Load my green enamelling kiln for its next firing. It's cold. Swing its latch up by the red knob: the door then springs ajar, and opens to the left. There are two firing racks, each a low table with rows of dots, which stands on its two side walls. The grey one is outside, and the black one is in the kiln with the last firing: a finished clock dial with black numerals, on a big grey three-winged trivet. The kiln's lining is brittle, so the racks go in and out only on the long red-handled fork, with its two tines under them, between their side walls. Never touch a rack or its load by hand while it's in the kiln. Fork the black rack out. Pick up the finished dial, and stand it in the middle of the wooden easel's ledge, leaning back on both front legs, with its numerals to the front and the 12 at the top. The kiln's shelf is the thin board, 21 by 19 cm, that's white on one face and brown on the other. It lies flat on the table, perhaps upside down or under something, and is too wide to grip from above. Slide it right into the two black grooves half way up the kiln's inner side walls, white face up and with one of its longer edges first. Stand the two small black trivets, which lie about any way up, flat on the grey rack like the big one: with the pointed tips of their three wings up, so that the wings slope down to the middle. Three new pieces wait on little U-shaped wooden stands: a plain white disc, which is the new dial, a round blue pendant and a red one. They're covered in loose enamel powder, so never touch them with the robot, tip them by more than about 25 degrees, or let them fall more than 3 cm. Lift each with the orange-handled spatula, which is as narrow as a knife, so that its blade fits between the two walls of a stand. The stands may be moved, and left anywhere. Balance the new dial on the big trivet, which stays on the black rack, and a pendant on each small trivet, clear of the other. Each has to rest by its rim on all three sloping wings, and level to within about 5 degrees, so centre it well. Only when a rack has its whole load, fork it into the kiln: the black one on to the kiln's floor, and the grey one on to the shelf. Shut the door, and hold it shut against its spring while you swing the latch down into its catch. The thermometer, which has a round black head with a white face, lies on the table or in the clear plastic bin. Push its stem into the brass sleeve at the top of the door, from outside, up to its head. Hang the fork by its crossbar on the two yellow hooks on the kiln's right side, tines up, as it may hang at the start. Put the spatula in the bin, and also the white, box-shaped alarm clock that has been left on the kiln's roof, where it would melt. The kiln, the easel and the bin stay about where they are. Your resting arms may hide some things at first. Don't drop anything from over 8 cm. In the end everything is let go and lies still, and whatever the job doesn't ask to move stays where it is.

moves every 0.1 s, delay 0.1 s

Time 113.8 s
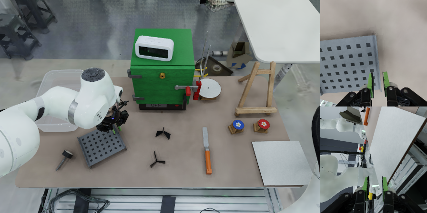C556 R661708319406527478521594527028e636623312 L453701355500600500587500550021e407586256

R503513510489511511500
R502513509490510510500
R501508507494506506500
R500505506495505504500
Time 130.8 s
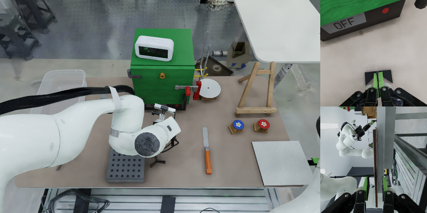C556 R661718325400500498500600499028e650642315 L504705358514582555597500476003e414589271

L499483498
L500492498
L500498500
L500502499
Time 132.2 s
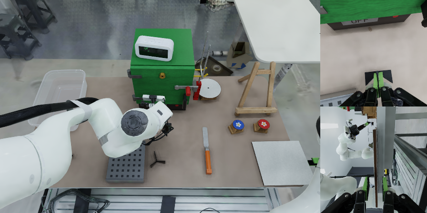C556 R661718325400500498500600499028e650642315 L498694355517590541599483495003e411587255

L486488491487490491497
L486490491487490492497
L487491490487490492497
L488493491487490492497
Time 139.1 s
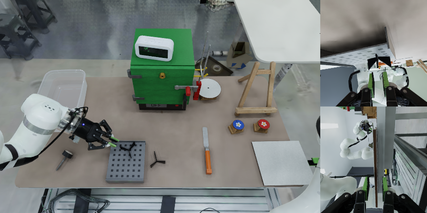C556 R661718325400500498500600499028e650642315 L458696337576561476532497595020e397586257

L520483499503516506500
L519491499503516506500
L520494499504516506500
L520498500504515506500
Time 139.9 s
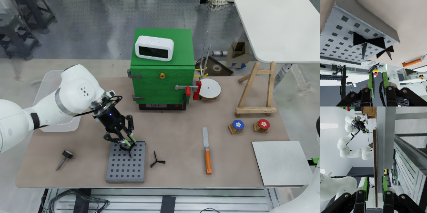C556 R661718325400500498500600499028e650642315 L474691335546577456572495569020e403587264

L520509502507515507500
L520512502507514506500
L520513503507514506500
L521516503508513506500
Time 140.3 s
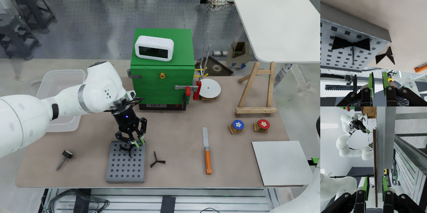C556 R661718325400500498500600499028e650642315 L482696335529585457586496551020e408588269

L520514502508512506500
L514511501505508504500
L510508502504506503500
L508508503504505502500
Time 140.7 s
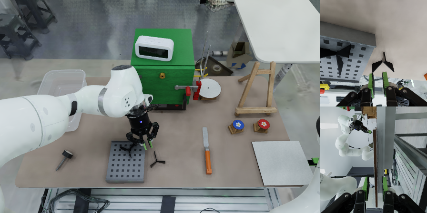C556 R661718325400500498500600499028e650642315 L488701335518590461592498538020e412589273

L510508501504505502500
L509507501502504502500
L507506502502503502500
L505504501
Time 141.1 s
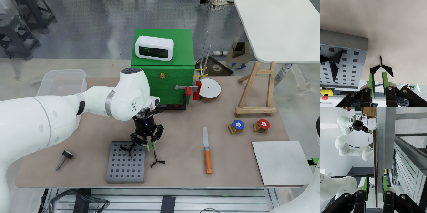C556 R661718325400500498500600499028e650642315 L491703335513592464595499532020e414590275

L505504500502502501500
L505504501502503501500
L507506501502504501500
L505504501
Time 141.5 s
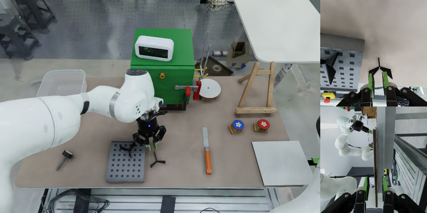C556 R661718325400500498500600499028e650642315 L493705335510594466596500529020e415591276

L502502501
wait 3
L501505499
L502510497
L503514495
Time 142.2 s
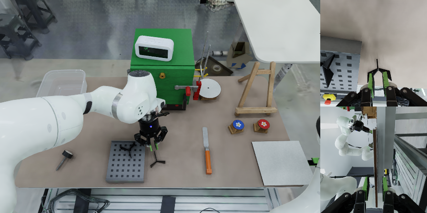C556 R661718325400500498500600499028e650642315 L493707335510594466596500528020e416591277

L503515495501499500500
L502514496
L502514495
L503513496
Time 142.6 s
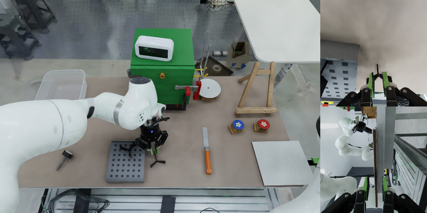C556 R661718325400500498500600499028e650642315 L494713333510594467596500529020e417592278

L503512496
L502507498500500499480
L501503499500500499480
L501500500500500500484
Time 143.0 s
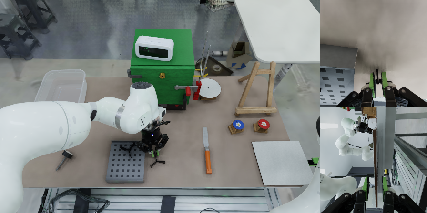C556 R661718325400500498500600499028e650642315 L495716332510594467596499529007e418592279

L500500499500500500493
hold
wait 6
L500492500
L500484500
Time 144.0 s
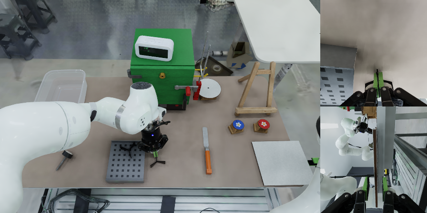C556 R661718325400500498500600499028e650642315 L495715332510594468596499529003e417592278

L500479500
L499481501
L499491501
L499498501
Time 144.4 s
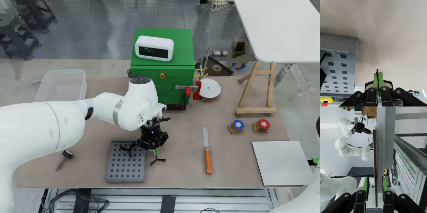C556 R661718325400500498500600499028e650642315 L495708332511594468596499529003e416591275

hold
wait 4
L498495500500503500497
L496489498501506499497
L492480493501512498497
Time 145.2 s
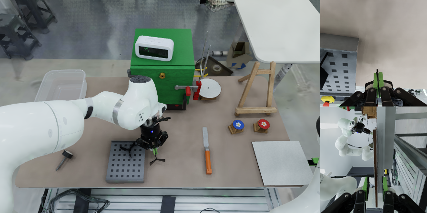C556 R661718325400500498500600499028e650642315 L494707332510594467597499525003e415590274

L488474490502516497497
L485476489502517497497
L484480490503517498497
L483487490502518499497
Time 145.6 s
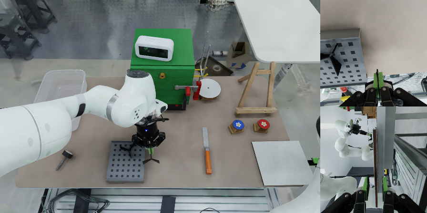C556 R661718325400500498500600499028e650642315 L489697328506595469600494500003e411588267

L483488490502518500497
L482493490501518500497
L481497490501518501497
L479503490501518502497
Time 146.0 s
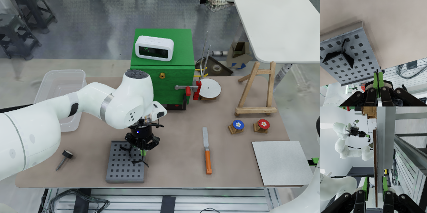C556 R661718325400500498500600499028e650642315 L482694325497595470596494472003e408587262

L479506491501519502497
L477511491500518503497
L477514492499516504497
L486510495499510503497
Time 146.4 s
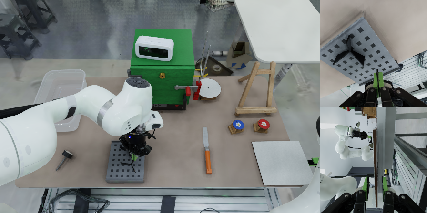C556 R661718325400500498500600499028e650642315 L473698321485595473585498448003e407586260

L490509496499508502497
L490509497499508502497
L489511496499507502497
L494510498500504501497
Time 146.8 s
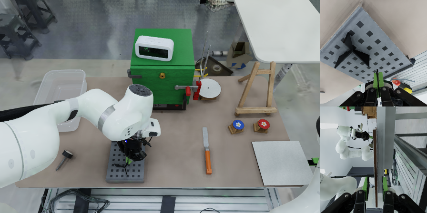C556 R661718325400500498500600499028e650642315 L468702320479594473579500439003e407587260

L497509499
L499509499500501500497
L500506500
L499505499
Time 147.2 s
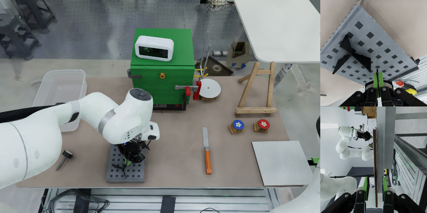C556 R661718325400500498500600499028e650642315 L468705320479594474578500438003e408587261

L499506499
L500508499
L500507500
L500503500
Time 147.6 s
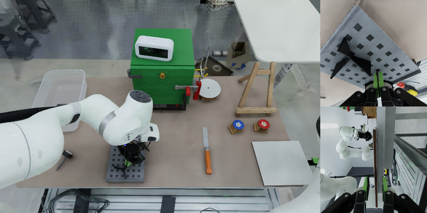C556 R661718325400500498500600499028e650642315 L467707320479594474578500438003e408587262

hold
hold
hold
L500500500500501500517
L500500500500501500517
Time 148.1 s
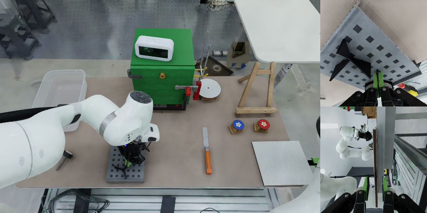C556 R661718325400500498500600499028e650642315 L467708320479594474578500437005e409587262

L500500500500500500515
L500500500500500500506
hold
hold
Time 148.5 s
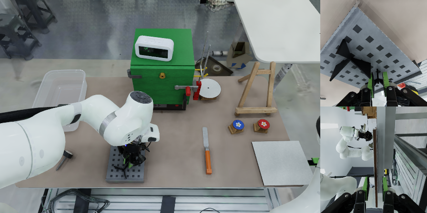C556 R661718325400500498500600499028e650642315 L467708320479594474578500437020e409587262

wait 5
L501494501
L503488503
L504480505
L505476506
L503480505
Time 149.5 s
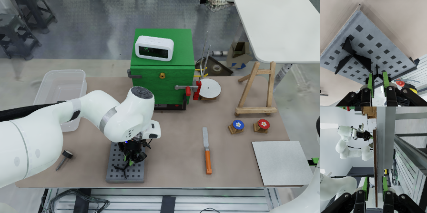C556 R661718325400500498500600499028e650642315 L469701322479594474578500437020e408587261

L502485504
L500495501
hold
hold
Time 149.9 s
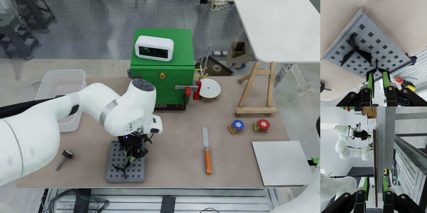C556 R661718325400500498500600499028e650642315 L470697323479594474578500437020e408587261

hold
hold
L505497505503499500515
L510494509505498500515
L519488515510496499513
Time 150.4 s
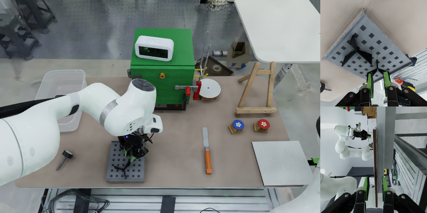C556 R661718325400500498500600499028e650642315 L472696325479595477579502438032e408587261

L524486519513495499500
L516491513509497499500
L515491512508497499500
L520488518511496499500
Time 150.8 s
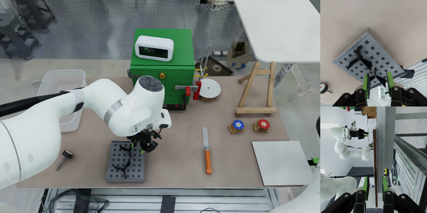C556 R661718325400500498500600499028e650642315 L479692331482598490582509444036e409587260

L521487517511497499500
L520489514510496499500
L521489520512495498500
L520489517511496499500
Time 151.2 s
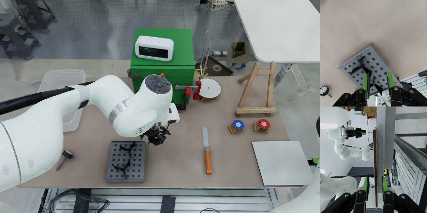C556 R661718325400500498500600499028e650642315 L488686339486599507586516451036e410587261

L520489515510496500500
L522488520512495499500
L520489517511497499500
L520489515511497499500
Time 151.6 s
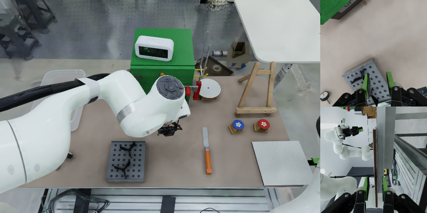C556 R661718325400500498500600499028e650642315 L497680345486597521588522459036e412587263

L522487519512495498500
L521488517510496499500
L521490516510496500500
L522487519513495499500
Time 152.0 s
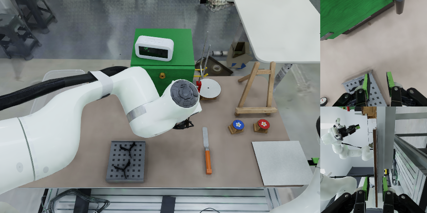C556 R661718325400500498500600499028e650642315 L505676352486593535591526468036e415588266

L520488516511496499500
L520489515510496499500
L522487520512495498500
L521487517511496499500
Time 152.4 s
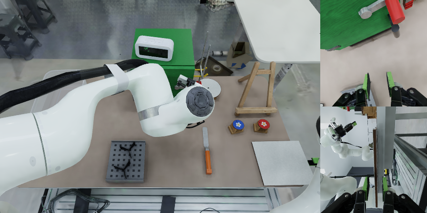C556 R661718325400500498500600499028e650642315 L514669360487585550594528478036e419590270

L520489515510496499500
L520487518511496499500
L521487517511496499500
L517492512509496499500
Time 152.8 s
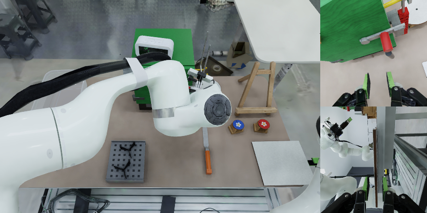C556 R661718325400500498500600499028e650642315 L522665366485577562595529488036e425593274

L514492511507497499500
L511492510506498499500
L509494508505498500500
L508496507504498500500
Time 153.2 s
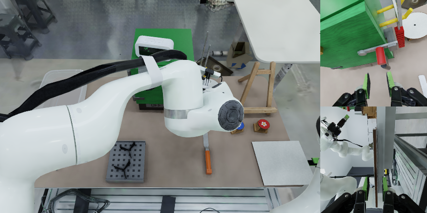C556 R661718325400500498500600499028e650642315 L526662370484571568596528493036e429595278

L506497504503498500500
L506497504503499499500
L504497504
L505496504503499499500
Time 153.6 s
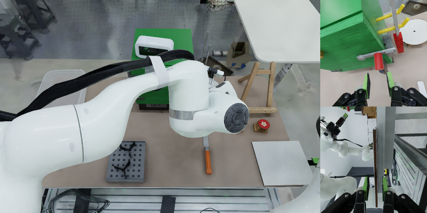C556 R661718325400500498500600499028e650642315 L528660372483569571596528496036e431597279

L506497505503499500500
L505499503
L503500501
hold
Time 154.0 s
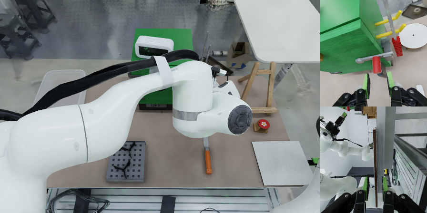C556 R661718325400500498500600499028e650642315 L530660373482567572596528497036e432597279

hold
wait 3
L499503505
L498507509501499499500
L498511513
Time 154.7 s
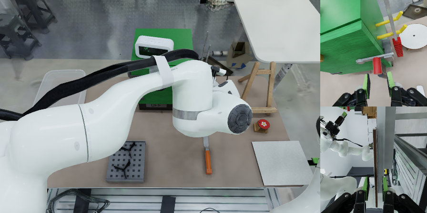C556 R661718325400500498500600499028e650642315 L529661375482567572596528498036e432598280

L498513513
L497511512
L498509511
L500505506500500500464
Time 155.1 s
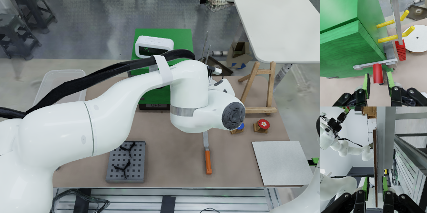C556 R661718325400500498500600499028e650642315 L528665380482566573596528498036e433599282

L501502502500500500464
L501499500500500500467
L500499500500500500476
L501500500500501500480
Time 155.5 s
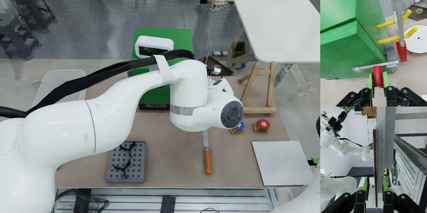C556 R661718325400500498500600499028e650642315 L528666380482566572596528499020e433599283

L501500500500500500480
L501500500500500500480
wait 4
L501498500500500496490
L501497500500501493490
L501495499500501487490
L501493499500501483490
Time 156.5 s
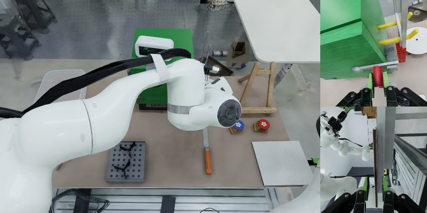C556 R661718325400500498500600499028e650642315 L528665380487568572598519499020e430597281

L500492499500501481490
L500492499500501480490
L499492499500501480490
L499492499500501480490
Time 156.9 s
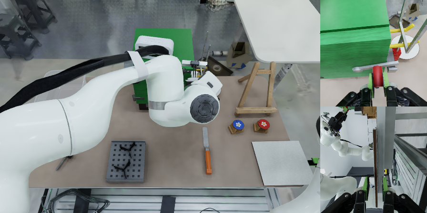C556 R661718325400500498500600499028e650642315 L528662380506569572600492499020e423593277

L498493494500504483490
L496494488500507486490
L493496475500512492490
L491498465500516497490
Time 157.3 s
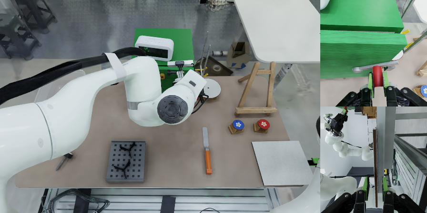C556 R661718325400500498500600499028e650642315 L526660376526567570596473489020e416589270

L492498474500511499490
L490498475499511498490
L488498472499515499490
L489498475499512498490
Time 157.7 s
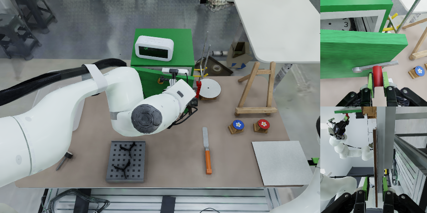C556 R661718325400500498500600499028e650642315 L523660365540567563592474470020e409587262

L487498476499511499490
L485499474500514500490
L486498477499512498490
L483498477500512498490
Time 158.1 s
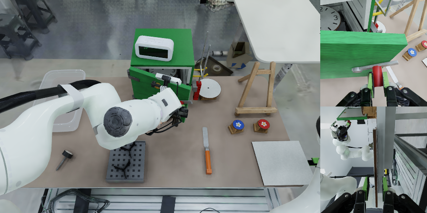C556 R661718325400500498500600499028e650642315 L517660356551566555585473454020e400586256

L482499476500514500490
L483498479499511499490
L480498479498511498490
L478498479499515499490
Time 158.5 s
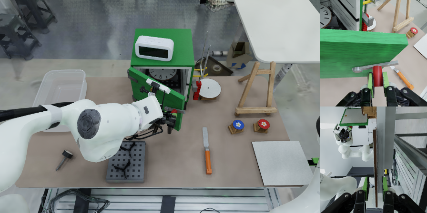C556 R661718325400500498500600499028e650642315 L511660349558567546576474441020e386587255

L481498482499512498490
L478498482499512498490
L476498483499514500490
L479498485498512499490
